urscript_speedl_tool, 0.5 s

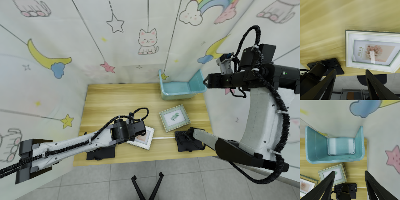R 341 413 252, -2 89 46, 100 0 4, 67. L -119 610 -5, -10 100 -2, 97 9 -23, 67. Camera 722, 4 94 33, 100 -4 0

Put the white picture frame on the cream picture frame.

speedl(in_tool([0.000, 0.000, 0.000, 0.00, 0.00, 0.00]), a=5) # right
rq_move(71) # right
speedl(in_tool([-0.012, -0.021, 0.001, 0.00, -0.01, 0.06]), a=5) # left
rq_move(71) # left
